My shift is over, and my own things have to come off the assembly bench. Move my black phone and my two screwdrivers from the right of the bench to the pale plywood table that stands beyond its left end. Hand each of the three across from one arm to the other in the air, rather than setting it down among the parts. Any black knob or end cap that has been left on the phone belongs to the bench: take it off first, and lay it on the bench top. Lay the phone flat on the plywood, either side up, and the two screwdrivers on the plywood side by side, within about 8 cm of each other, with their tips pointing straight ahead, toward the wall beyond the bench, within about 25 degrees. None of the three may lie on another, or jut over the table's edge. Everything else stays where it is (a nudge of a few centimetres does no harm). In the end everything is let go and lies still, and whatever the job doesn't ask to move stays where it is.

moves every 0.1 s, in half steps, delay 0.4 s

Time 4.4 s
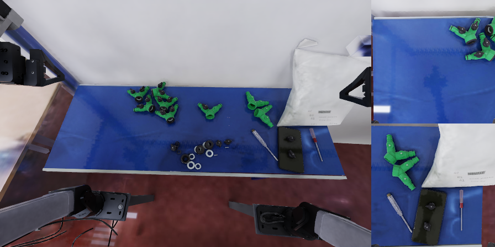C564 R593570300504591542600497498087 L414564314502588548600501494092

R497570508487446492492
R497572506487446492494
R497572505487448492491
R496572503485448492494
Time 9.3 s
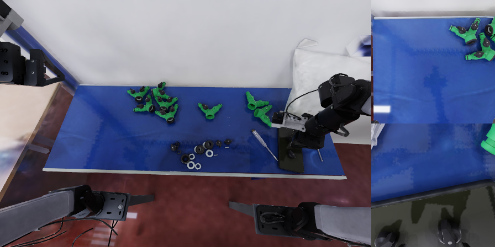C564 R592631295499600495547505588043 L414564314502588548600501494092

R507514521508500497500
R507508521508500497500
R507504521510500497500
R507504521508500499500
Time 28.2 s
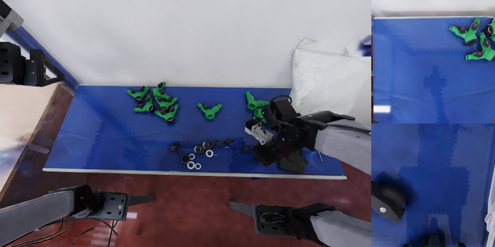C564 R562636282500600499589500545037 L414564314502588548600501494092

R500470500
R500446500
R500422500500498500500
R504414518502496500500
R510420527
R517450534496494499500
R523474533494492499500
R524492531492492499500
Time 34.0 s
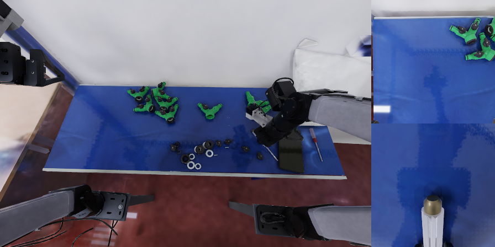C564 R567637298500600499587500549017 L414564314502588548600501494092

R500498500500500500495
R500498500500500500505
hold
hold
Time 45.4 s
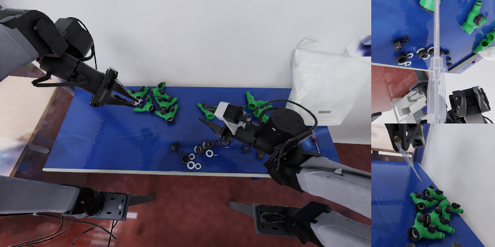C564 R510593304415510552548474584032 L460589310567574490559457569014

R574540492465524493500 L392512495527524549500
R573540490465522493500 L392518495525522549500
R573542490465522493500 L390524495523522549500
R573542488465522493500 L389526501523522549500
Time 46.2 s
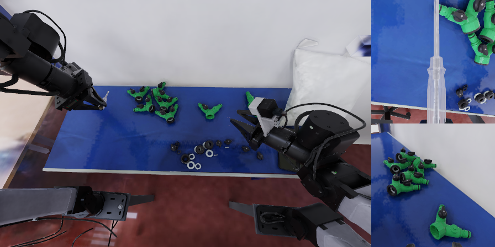C564 R534598304433530567568490573032 L432594311530595506584470545014

R559500488479512495500 L387516514517520550500
R559498488479510495500 L387514514515520550500
R559498488479510495500 L387512516513518551500
R557498488481510495500 L387512514513518551500
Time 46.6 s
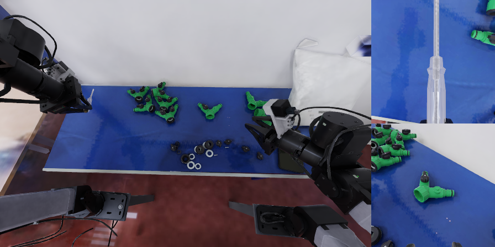C564 R547605303444545570578499563032 L418598312511598514592484535014

R555504486479510495500 L385508516511518553500
R557506486477510495500 L385506516511516553500
R559504488477510495500 L385504518511516553500
R559502490479510495500 L383504518511514553500
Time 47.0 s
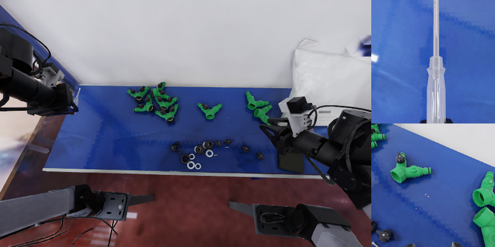C564 R559607302455555570585503552032 L404601313493598521596501527014

R559504490479512495500 L383502518511514553500
R559504490479512493500 L384498520512514555500
R563504491477514493500 L382496520512514555500
R570506492477516491500 L382492522512514555500
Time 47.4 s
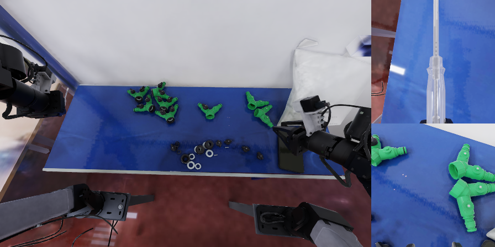C564 R571610301464565567591506542032 L390605314476594526596519521014

R572508492477516491500 L382490522512512557500
R571510490476516489500 L382492524512512557500
R573510488476516489500 L384498524512512557500
R573512488476518489500 L382502522509510551500
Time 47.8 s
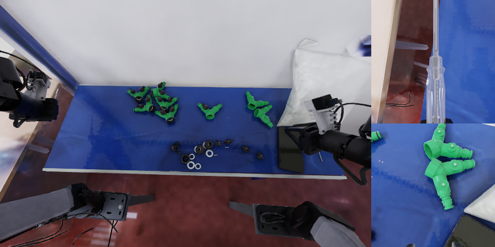C564 R581612300472573562594509532032 L376610314460587531592537515014

R573514490474518489500 L382506522508510545500
R571518490474518489500 L382502522505508536500
R573520490475520491500 L388502524504508526500
R551512491481514493500 L423494525504506518500
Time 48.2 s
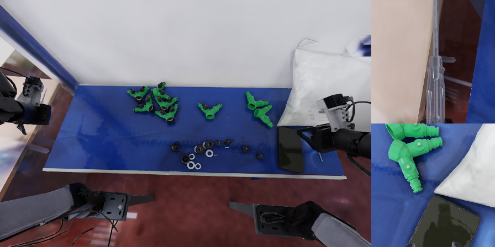C564 R592615299481581556597508521032 L362612316446575538583554512014

R547512491483512492500 L429488530503508510500
R543510492483512494500 L430480532505506505500
R546512494483514494500 L423486527502504502500
R536506495487510496500 L444496516
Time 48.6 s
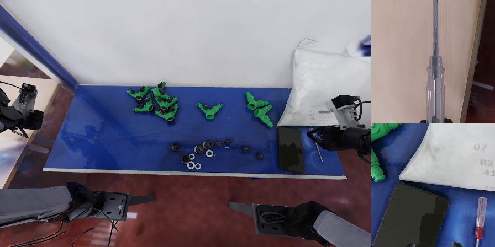C564 R603619298490588547599506510032 L347618315438569537576564510014

R530504496489510495500 L463512511498504498500
R530502498492510497500 L475522508495504495500
R530504500492510497500 L473524508495504495500
R530504500492510497500 L473522506
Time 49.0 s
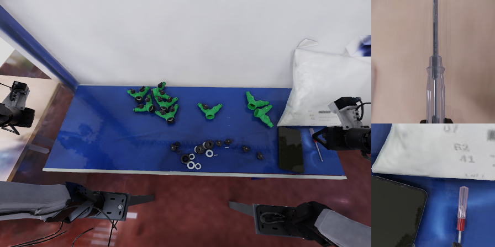C564 R608622297495591541600504504032 L338617318437568538576565509014

R529502502494510497500 L474518504497502496500
R529498502494510497500 L474518504
R529498504495510497500 L473516506497500496500
R529498504495510497500 L473514506
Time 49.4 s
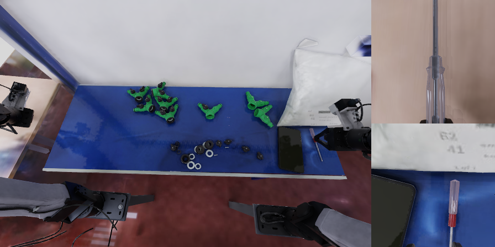C564 R611624295497593537600503502032 L336619319440570538578563507014

R523496505498510498500 L475510506
R519494507498508498500 L480506503
R517492508500508498500 L482506502
R517490508500506498500 L482506502
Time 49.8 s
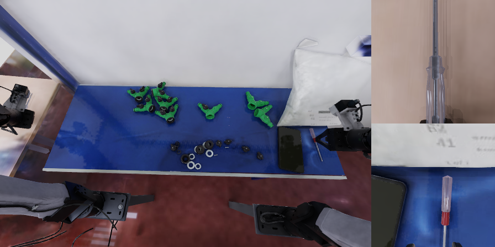C564 R613626295499594534600502500032 L335622319441572537579561506014

R515492508500506500500 L482504502
R515492508500506500500 L482504502
R511494507 L486504502
R506498501 L492502501
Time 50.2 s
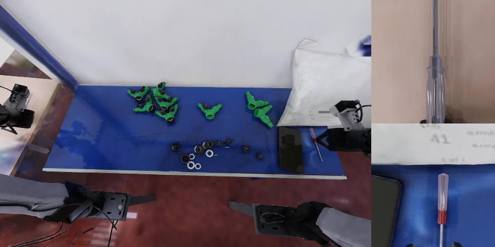C564 R614626295499595532600501499032 L334623319442572537579561506014

R502500498 L496500503
L496498503
hold
hold
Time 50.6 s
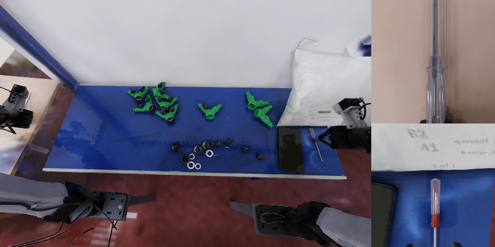C564 R616625296501594533600501497032 L333623319442573536579561506014

hold
hold
R499512508 L498500500500500500514
R500524518 L496498501
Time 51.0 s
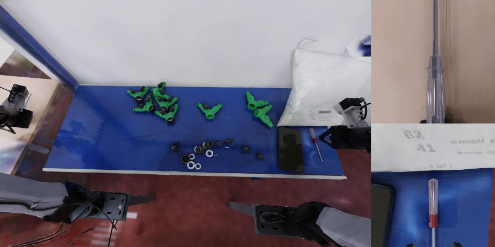C564 R616625296501594533600501496032 L332623319442573537579561506014

R501538524 L494496499500500500507
R504544532 L497500496
R502540530507498495500 L497500496
R499538522507498493500
R498534512505498495500 L519492493500502502500
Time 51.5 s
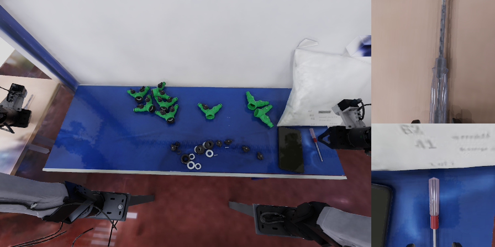C564 R616628296499595531600503495032 L331622320441572537579561506026

R493534509 L539482489503502504500
R493526507 L555478488503500506500
R490520503 L559468490505500509500
R488516504 L552462499508498513500
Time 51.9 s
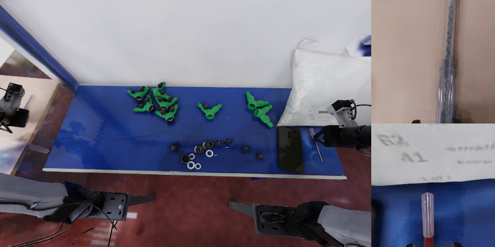C564 R617633299500595531600502494032 L330621320441571537578562507026

R488516502 L534470497508496511500
R488516500 L523474493508492511500
R486516500 L519476491508490511500
R488512500 L523474493508492511500
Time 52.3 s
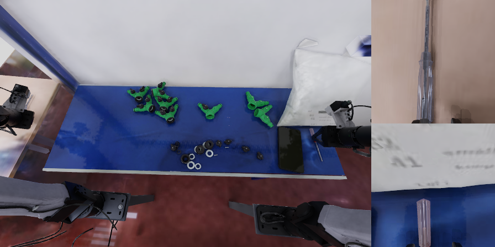C564 R618634300501595532600501494032 L337621319442572539579561504026

R494506501 L522472495508492511500
L519470493510492511500
L519472493510492511500
L519474491510492511500
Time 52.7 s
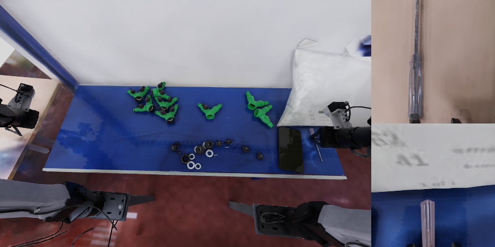C564 R617636300500595532600501495032 L341620319441570540578563504026

R500500500500500500495 L513476492507492509500
R500500498500500500495 L507476493507490509500
R500500498500500500490 L505478491507490509500
R500500498500500500490 L505478493507492507500
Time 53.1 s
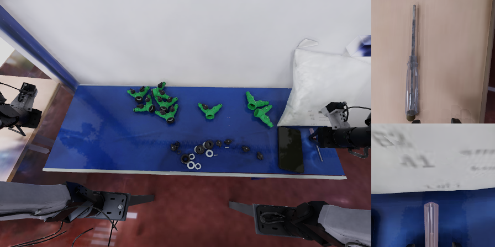C564 R617636300501595533600501495032 L344619319440569541577564504026

R500500500500500500490 L505478493507492507500
R500500500500500500490 L505478491507492507500
R500500500500500500492 L503480494505494507500
R500500500500500500494 L499490496503496504500
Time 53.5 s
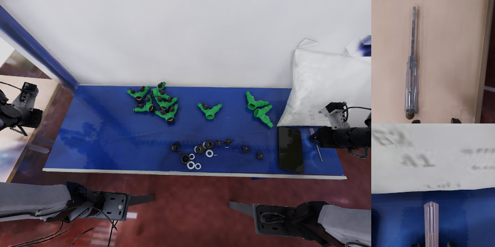C564 R616636300501595533600501495022 L345619319439568541576565505026

R500498500500500500495
R500500500500500500495
R500498500500500500495
R500498500500500500505
